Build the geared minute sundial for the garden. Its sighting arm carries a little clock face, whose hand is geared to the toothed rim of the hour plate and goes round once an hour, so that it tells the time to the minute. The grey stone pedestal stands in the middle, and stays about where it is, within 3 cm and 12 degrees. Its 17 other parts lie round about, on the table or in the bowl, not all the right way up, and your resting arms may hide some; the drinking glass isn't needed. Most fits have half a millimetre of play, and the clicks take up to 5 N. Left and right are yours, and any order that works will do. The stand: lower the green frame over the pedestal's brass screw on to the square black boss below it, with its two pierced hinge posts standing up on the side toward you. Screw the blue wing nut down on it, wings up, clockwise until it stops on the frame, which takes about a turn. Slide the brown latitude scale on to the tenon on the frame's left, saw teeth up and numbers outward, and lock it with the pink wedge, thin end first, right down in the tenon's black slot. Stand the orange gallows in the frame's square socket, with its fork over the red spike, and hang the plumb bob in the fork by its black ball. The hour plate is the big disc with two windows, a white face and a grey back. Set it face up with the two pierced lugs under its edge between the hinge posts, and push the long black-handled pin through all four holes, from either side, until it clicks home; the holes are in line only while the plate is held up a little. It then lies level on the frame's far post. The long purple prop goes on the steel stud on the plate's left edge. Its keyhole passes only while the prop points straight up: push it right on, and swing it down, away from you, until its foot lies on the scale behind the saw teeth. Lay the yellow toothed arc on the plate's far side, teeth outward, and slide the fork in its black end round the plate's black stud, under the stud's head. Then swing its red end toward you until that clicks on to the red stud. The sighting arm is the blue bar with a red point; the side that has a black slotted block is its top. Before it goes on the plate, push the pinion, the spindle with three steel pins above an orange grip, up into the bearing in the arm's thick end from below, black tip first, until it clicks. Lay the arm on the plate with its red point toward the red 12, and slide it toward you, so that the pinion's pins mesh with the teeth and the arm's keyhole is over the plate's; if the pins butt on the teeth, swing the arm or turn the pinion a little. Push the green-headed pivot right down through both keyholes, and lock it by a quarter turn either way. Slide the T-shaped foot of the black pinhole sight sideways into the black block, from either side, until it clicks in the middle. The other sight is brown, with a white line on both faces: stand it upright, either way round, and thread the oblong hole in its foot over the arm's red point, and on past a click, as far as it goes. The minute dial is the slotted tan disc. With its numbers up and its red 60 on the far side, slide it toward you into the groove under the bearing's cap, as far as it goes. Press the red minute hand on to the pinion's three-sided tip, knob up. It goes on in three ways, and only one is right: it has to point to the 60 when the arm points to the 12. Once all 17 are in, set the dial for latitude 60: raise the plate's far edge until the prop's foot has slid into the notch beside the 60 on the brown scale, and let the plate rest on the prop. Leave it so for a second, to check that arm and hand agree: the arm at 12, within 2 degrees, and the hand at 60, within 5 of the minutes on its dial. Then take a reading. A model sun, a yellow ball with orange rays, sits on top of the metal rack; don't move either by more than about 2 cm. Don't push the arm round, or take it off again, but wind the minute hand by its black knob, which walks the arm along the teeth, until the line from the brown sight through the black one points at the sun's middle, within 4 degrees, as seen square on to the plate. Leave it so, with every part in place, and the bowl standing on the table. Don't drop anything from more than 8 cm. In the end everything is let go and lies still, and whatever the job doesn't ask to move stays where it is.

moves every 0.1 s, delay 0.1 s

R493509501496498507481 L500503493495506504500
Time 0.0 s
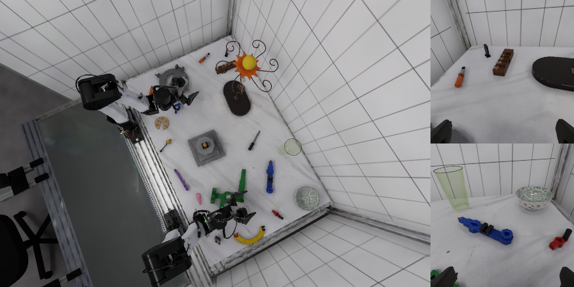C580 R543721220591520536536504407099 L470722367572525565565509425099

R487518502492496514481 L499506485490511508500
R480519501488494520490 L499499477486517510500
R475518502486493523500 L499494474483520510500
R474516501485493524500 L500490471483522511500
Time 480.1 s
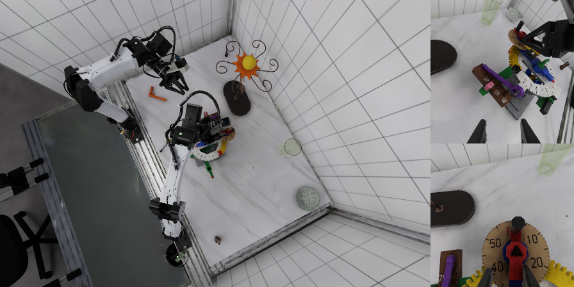C580 R508696296567571521530501405029 L470689343572546449469456416032

R497456478513472500500 L529509546511470500500
R495462480513470500500 L531511547511470500500
R492471484512468500500 L530513547510470500500
R490480493510473499500 L525508540509476500500
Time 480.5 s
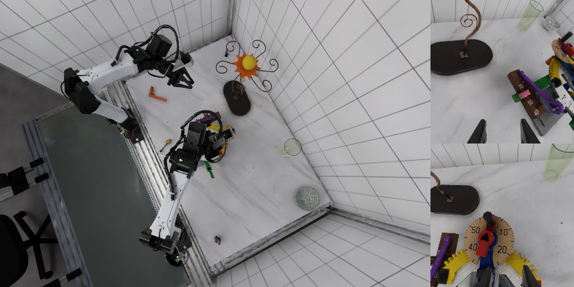C580 R510688284559570540549509413029 L476695354580553473494462408032

R489484491510471499500 L524508542509475499500
R488484486510469499500 L524511544509474499500
R488485477511466499500 L525516546509472500500
R488479474513465498500 L525517548509471500500
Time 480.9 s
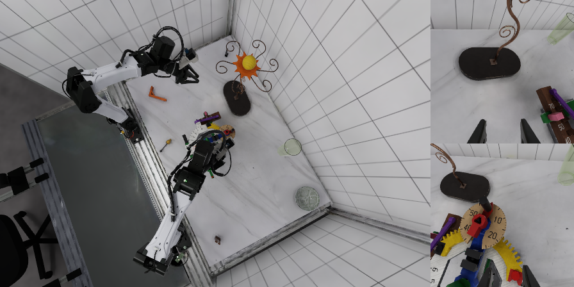C580 R510689276546570554566514426029 L482700364583556494515468407032

R485480476514463498500 L527510551510470499500
R483484478513461498500 L528504552512469497500
R481490476513460499500 L527503552512469497500
R478495473513459499500 L527501553512469496500
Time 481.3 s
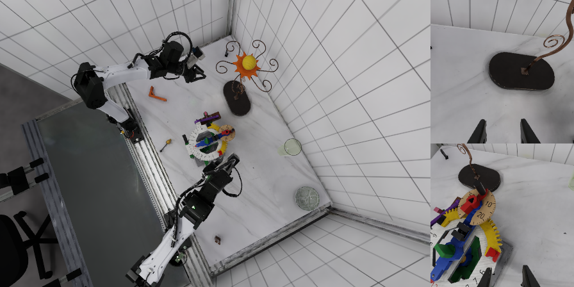C580 R513688264530566569581520445029 L488708374578560518539475412032

R479496470514458499500 L526499554513469495500
R479496469514458499500 L525500553513468495500
R479497472514461499500 L524502551513469496500
R479501475513463500500 L524503550512469496500
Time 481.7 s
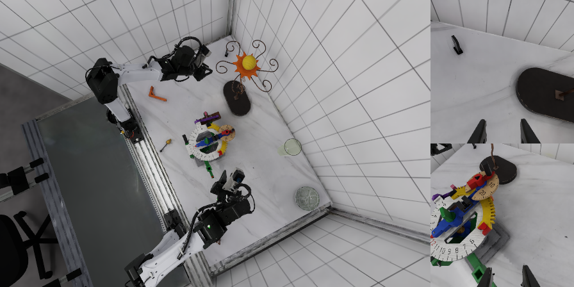C580 R515690251509561579592525471029 L495715386569560541561483422032

R481499480513468500500 L521503551512469497500
R484496482514472499500 L518504551512468497500
R482491490513478498500 L512499539511475496500
R488498491511482498500 L511504535510476498500
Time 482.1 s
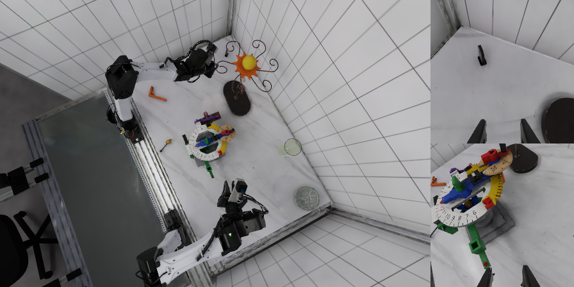C580 R517695243490557581596527493029 L501722398554558560578491438032

R495505490509485498500 L512509533510476500500
R497503492508489499500 L512505528509480499500
R494497497508492500500 L511512527508480501500
R489487503508494499500 L510515528507479501500
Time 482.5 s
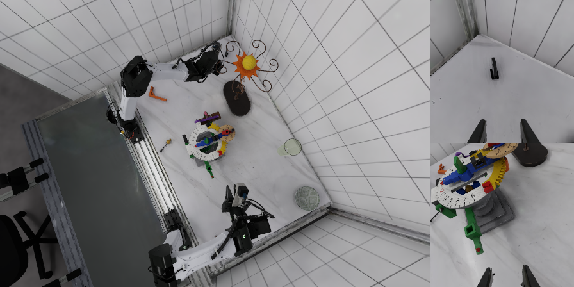C580 R519701239484557580597525501029 L506726405543556571587496451032

R489482505509495499500 L512510527507481500500
R490483505508496500500 L509513523506483500500
R490483505508497501500 L506513519505486501500
R490483506508497502500 L508510518505488500500
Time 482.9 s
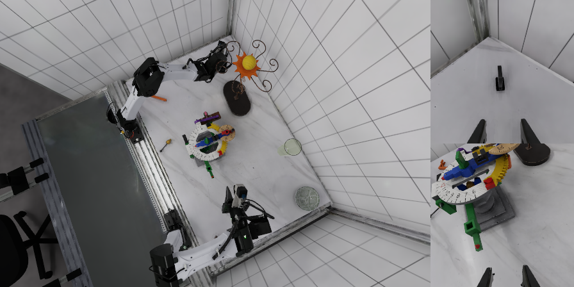C580 R518701239483557580597523503029 L511731413533553578593498463032

R490483506508497502500 L507509515505490500500
R490484506508498502500 L503506513504493500500
R490484506508498502500 L501504513503496500500
R490484505508498502500 L500502513503497499500
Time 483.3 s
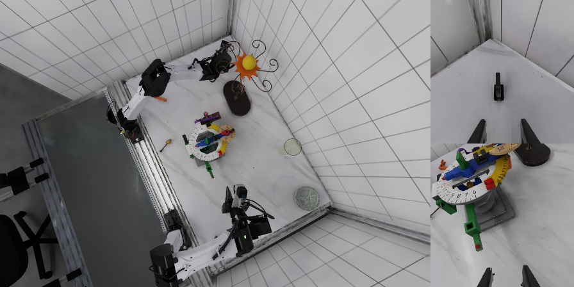C580 R518700239483557580597523504029 L513734416529552580594499466032

R490484505508498502500 L502500510503498499500
R490485505508498502500 L500503511503498499500
R490484506508498502500 L499506512502498500500
R490484506508498502500 L498508512502497500500
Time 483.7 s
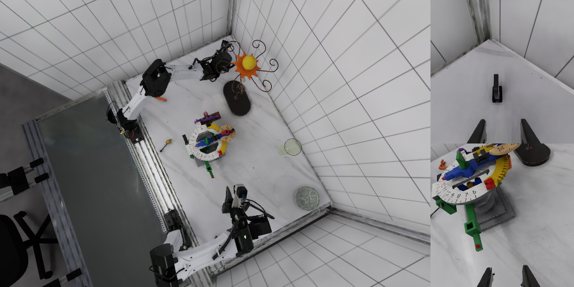C580 R518700239483557580597523504029 L514734417530553580594499466032

R490484506508498502500 L499508512503497500500
R490484506508498502500 L499505509503497500500
R490484505508498502500 L499502508503498500500
R490486505507498502500 L500499508503498499500
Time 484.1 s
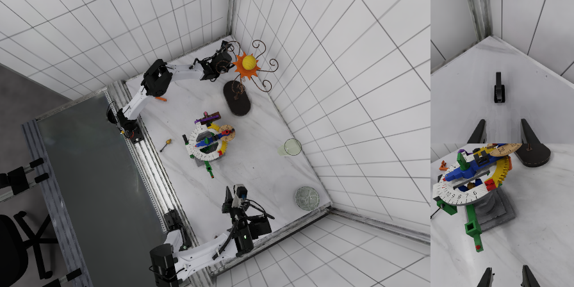C580 R518700239483555581597524504029 L514737418529553579594499466032

R491488504506498501500 L500498508503498499500
R492489503505498501500 L500498508503497499500
R493490503505498501500 L499498508503497499500
R493490502504498500500 L499498508503497499500
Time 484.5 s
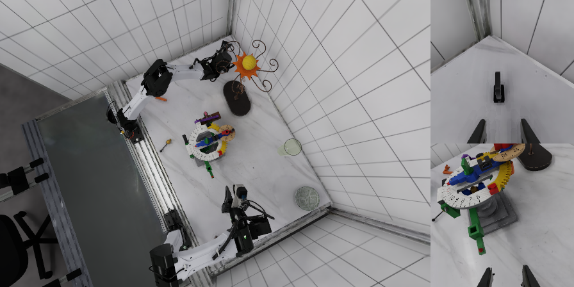C580 R518699239482554582597525505029 L514736418530553579594499466032

R494490502504498500500 L498500507503497499500
R494490502504499500500 L498500507503497499500
R494490503504499500500 L498500507503497499500
R495490503504499500500 L498501507503497499500
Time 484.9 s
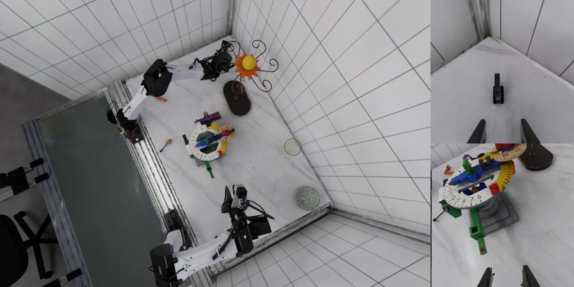C580 R517699239482554582597525505029 L514736418530553579594499466032

R495490503504499500500 L498500507503497499500
R495490503504499500500 L498500507503497499500
R495490503504499500500 L498501507503497500500
R495490503504499500500 L498501507503497500500
R495491502504499500500 L498500507503497499500
R496494502 L499499507503497499500
R497497501 L499498507503497499500
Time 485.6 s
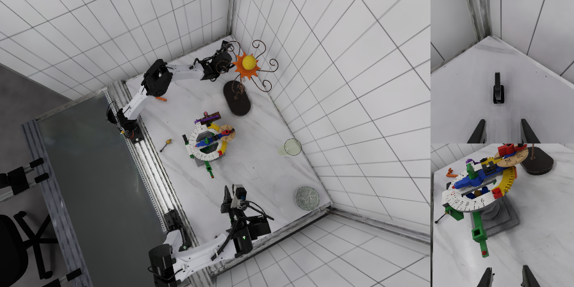C580 R516697240482551584597524506029 L514737418529553579594499466032

R498500500 L498498507503497499500
L499498507503497499500
L499498507503497499500
L499498507503497499500
L498498507503497499500
L498498507503497499500
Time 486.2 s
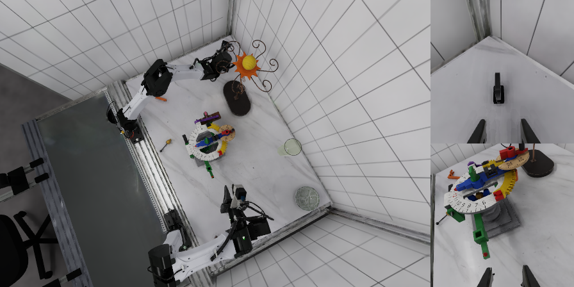C580 R516696240481551584597525507029 L514737418529553579594499466032

L498498506503497499500
L499497505503498499500
L499498505503498499500
L499498505503498500500
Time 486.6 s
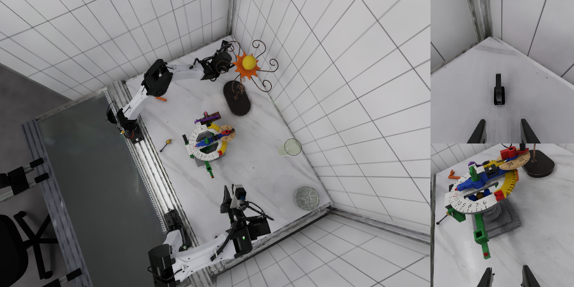C580 R516696240481551584597524507029 L514737418529553580594499466032

L499499505503498500500
L498499505502498500500
L498499505502498500500
L498498505502498499500
L499498504503498499500
L499498504502498499500
L499498504502498500500
L498499509503497500500
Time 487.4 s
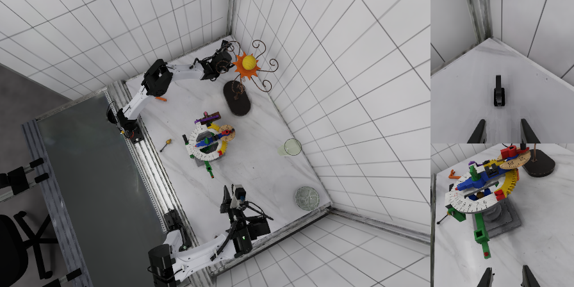C580 R516697240481551584597525507029 L514737419529552580594499466032

L499499514505496499500
L500505518503497500500
L501510518
L502511516501499501500
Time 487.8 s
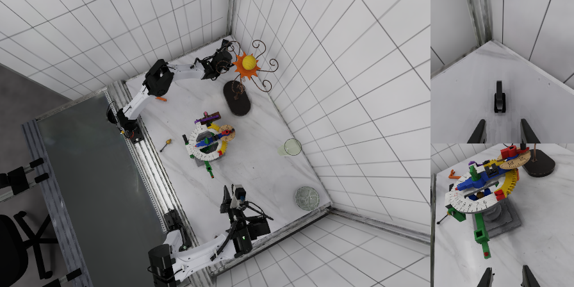C580 R516697240481551584597525507029 L515738423529551581595499467032

L502511512500500502500
L502508507
L502506506
L502506506
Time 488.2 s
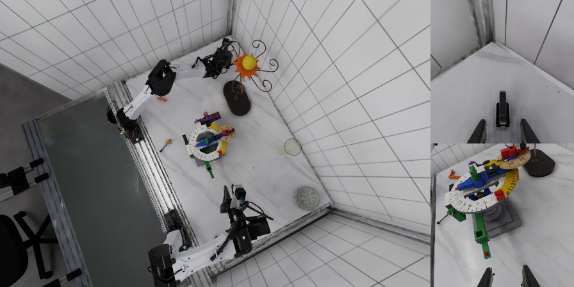C580 R516697240481551584597525507029 L515740426528551581595499468032

L502506508
L501506507
L500506507
L500505506500499500500
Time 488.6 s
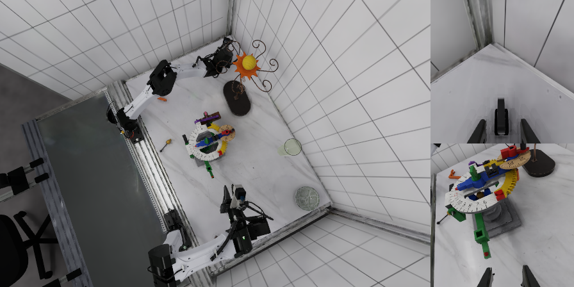C580 R516697240481551584597525507029 L516741428528551581595499468032

L500504505
L500504503
L500504502
L500503502
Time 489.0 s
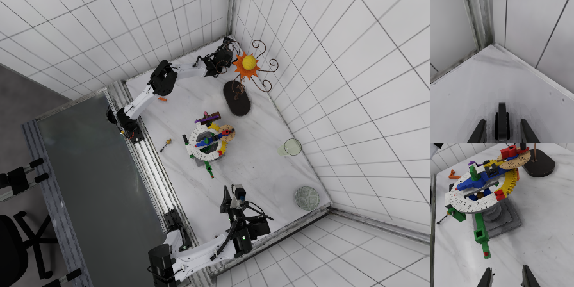C580 R516697240481551584597525507029 L516741428528551581595499468032

L499503501
L499503501
L499503501
L499503501
L499503501
L499503501
L499503501
L499503501
L499502501
hold
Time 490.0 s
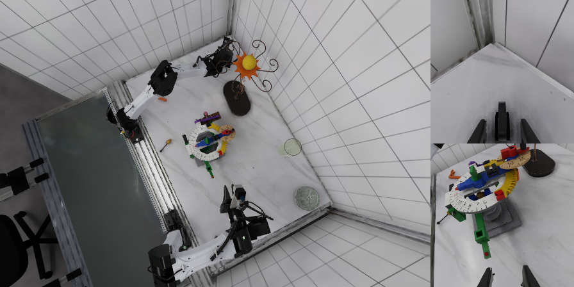C580 R516697240481551584597525507029 L516743428528551581595500468032

hold
L500498501
L500498501
L500498501
L500498501
L500498501
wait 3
L501499500501500500468
L500499500501500500468
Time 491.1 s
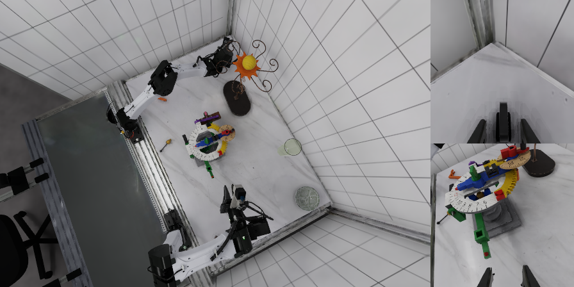C580 R516697240481551584597525507029 L516742429528551581595499468013

L500499500500500500488
L500499500500500500495
L500499500500500500495
L500500500500500500495
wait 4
R495495509503496499500 L502484500
R491490519507493497500 L503469500501501499495
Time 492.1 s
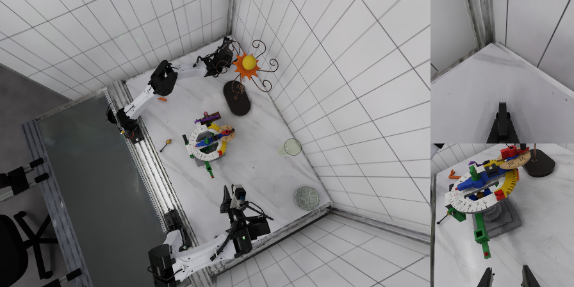C580 R516697240481551584597525507029 L516742429528551581595500468006

R489488523509491496500 L503462500
R484484528511489496500 L504463486501507498495
R480481530512487497500 L505460472501513497495
R481482527511488497500 L507457468502515495495
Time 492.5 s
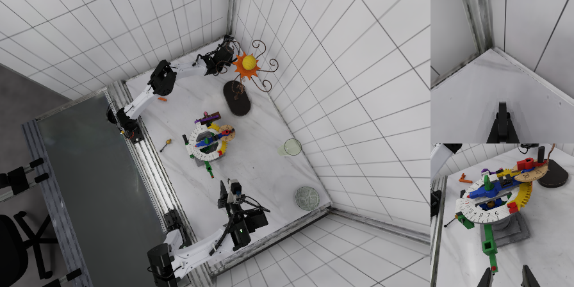C580 R510694248471544585595523520029 L515740427529554579594501465006

R479480526512488497500 L508448466503517492495
R478478526513488496500 L509445462504520491495
R478479525512488496500 L506451461503519493495
R475477525512487496500 L504454459503520494495
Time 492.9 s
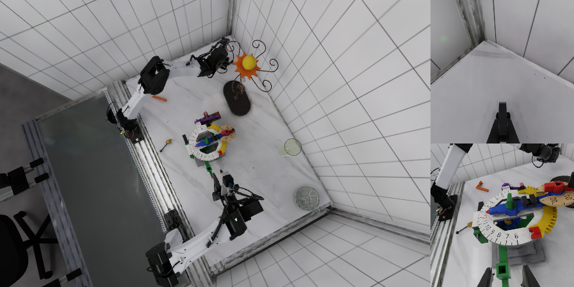C580 R501689256460536584591520535029 L512734418540555574588500452006

R474476523512488497500 L502456456503521494495
R474476522513488497500 L498461454502522495495
R472478522512488498500 L498461452502523495495
R470482522510489499500 L498460452502523495495
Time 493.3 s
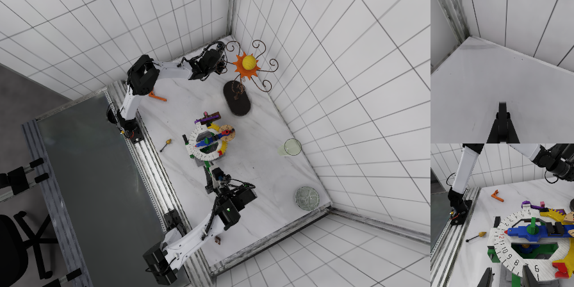C580 R491684263449528581586515549029 L509729407552556565579499438006

R471487520508490501500 L498463453502522495495
R479494517504494501500 L497464451502522495495
R488498516502498502500 L496466449501523496495
R494501514 L494469450501522496495
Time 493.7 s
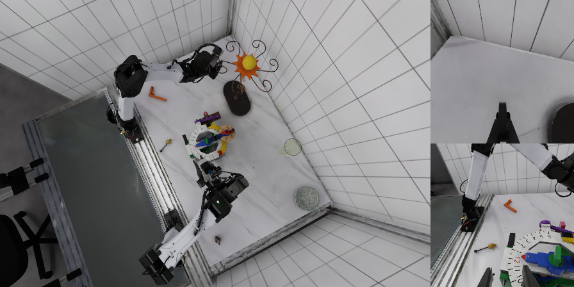C580 R482683268441524577581513557029 L505724395562557554567498425006

R498501511 L493470449501522497495
R502498508 L490474447500523498495
R504497506 L490478448499522498495
R503498504 L488479446499523499495
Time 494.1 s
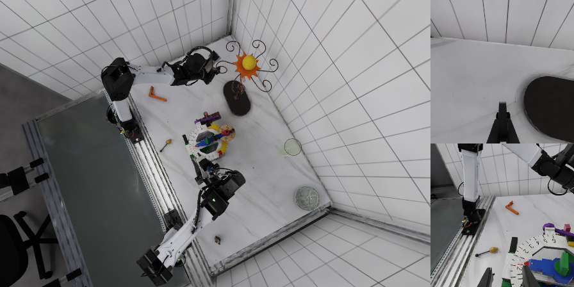C580 R481683270441522578581515557029 L502718383571557541552496415006

R502499503 L487480445499523499495
R502499503 L487481446499522499495
R502500503 L486481445498523499495
R502499503 L486481444498524499495
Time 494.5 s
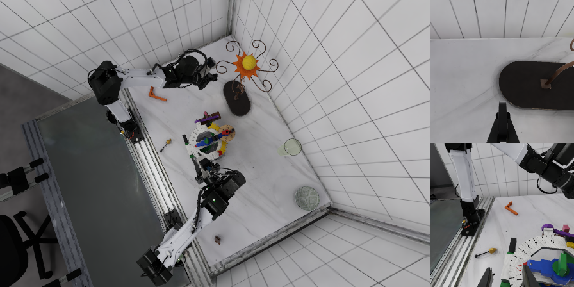C580 R482683270441522578581515557029 L498714370577557527536495407006

R502500503 L485484447498522499495
R502500503 L484484445498523499495
R502500503 L483485443498523499495
R501500503 L483486446498522499495
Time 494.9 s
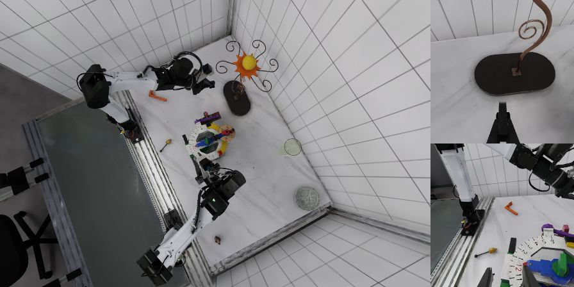C580 R482683270441522578581515557029 L495710358581558512519493402006

R502500503 L482485445498523499495
R501500502 L481485444498523499495
L482487447498522500495
R501500502 L481487445498523499495
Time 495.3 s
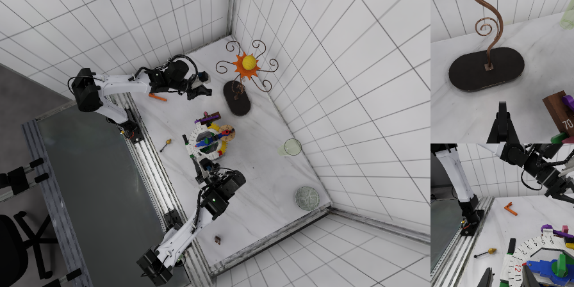C580 R482683270441522578581514557029 L491706346582558496501492400006

R501500502 L480488444497523500495
R501500502 L480489447497522499495
R501500502 L480484447498522498495
R501500502 L481480447498522497495
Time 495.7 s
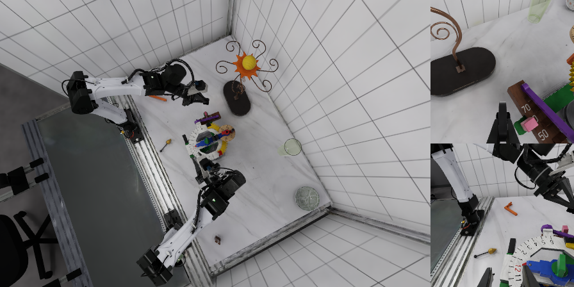C580 R482683270441522578581514557029 L488702333580557481484491402006

L482479449498522497495
L482478447498523497495
L481477447498523497495
L482476450498521496495
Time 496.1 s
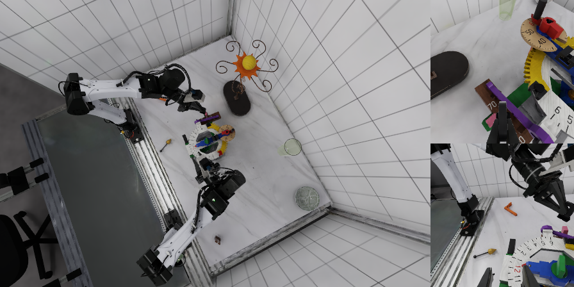C580 R482682270441522578581514557029 L485700321574558467466489406007

L480475449498522496495
L480476448497522496495
L481477451497521496495
L480480450497522497495
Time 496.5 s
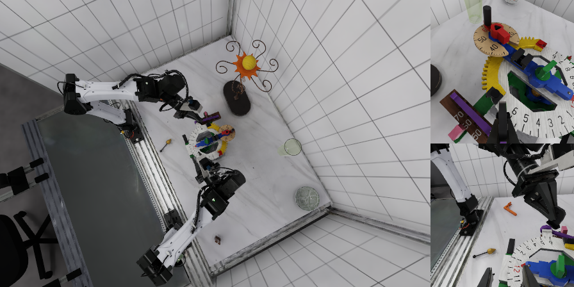C580 R482683271442522578581514557029 L482696306566557452448488415007

L480482448497523498495
L482483453497521498495
L482485455496520498495
L483488460496518499495
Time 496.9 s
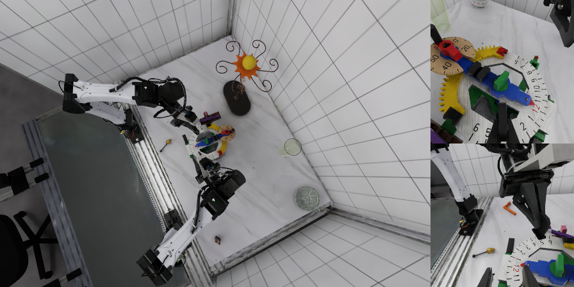C580 R482683271442523578581513557029 L479692295559556442436488424007

L484490462496517499495
L485489466497516499495
L487489474497513498495
L488491477497511498495
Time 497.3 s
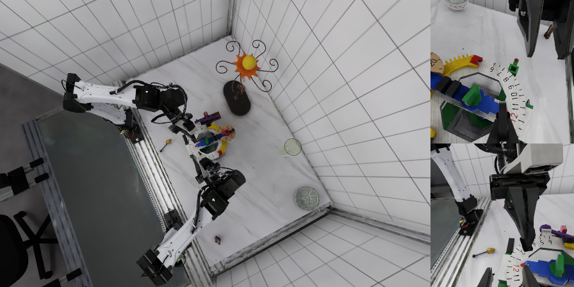C580 R482683271442523578581513557029 L478691287551555435427488432007

L489493479497510498495
L490493479497510498495
L491493480497510498495
L491491481497509498495
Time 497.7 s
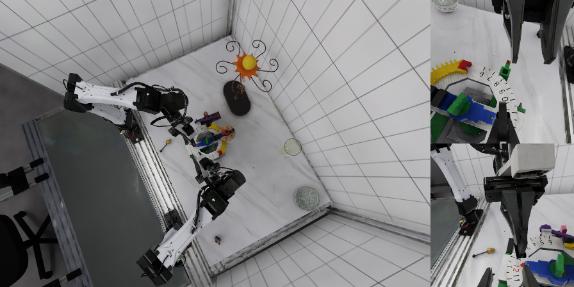C580 R482683271442523578581513557029 L477691283548555432424488436007

L491491480497509498495
L490491481497509498495
L491492485497508498495
L491492488497507498495
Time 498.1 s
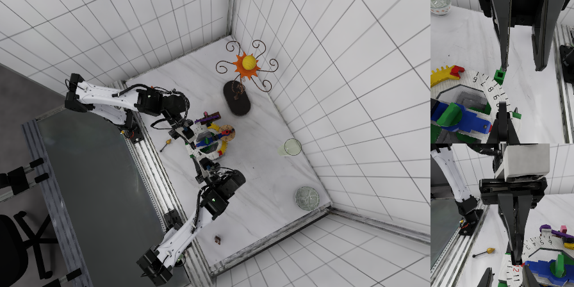C580 R482683271442523578581513557029 L477691281546555430422488439007

L491492490497506498495
L491492490497506498495
L491492490497506498495
L491492490497505498495
L491492490497505498495
L491492490497505498495
L491492490497505499495
L491492490497505498495
L491492491497505498495
L491492491497505499495
L491492491497505498495
L491492491497505498495
L491492491497505498495
L491492491497505499495
L491492491497505498495
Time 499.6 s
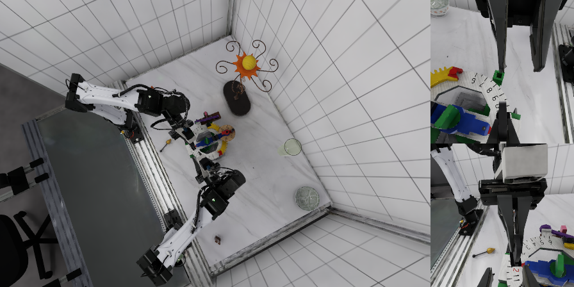C580 R482683271442523578581513557029 L477691280545555430421488440007

L492492491497505498495
L492493492497504498495
L492493493498504498495
L493493493498504498495
